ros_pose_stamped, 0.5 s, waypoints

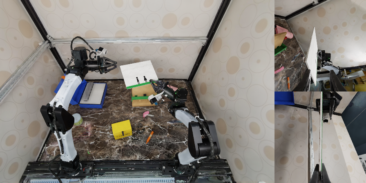R 395 -147 357, 54 81 25, -27 -11 96, 4. L 460 69 430, 13 -99 -7, -35 -11 93, 33. Camera -127 -55 897, 64 -1 -77, -1 -100 0
right_pose: {position: {x: 0.3952, y: -0.1472, z: 0.3569}, orientation: {x: 0.129, y: 0.600, z: 0.735, w: 0.289}}
right_gripper: {position: 0.0038}
left_pose: {position: {x: 0.4604, y: 0.0691, z: 0.4305}, orientation: {x: 0.726, y: -0.089, z: 0.167, w: 0.661}}
left_gripper: {position: 0.0335}

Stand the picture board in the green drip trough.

right_pose: {position: {x: 0.3923, y: -0.1486, z: 0.3776}, orientation: {x: 0.114, y: 0.585, z: 0.738, w: 0.317}}
right_gripper: {position: 0.0000}
left_pose: {position: {x: 0.4606, y: 0.0691, z: 0.4304}, orientation: {x: 0.728, y: -0.089, z: 0.168, w: 0.658}}
left_gripper: {position: 0.0325}
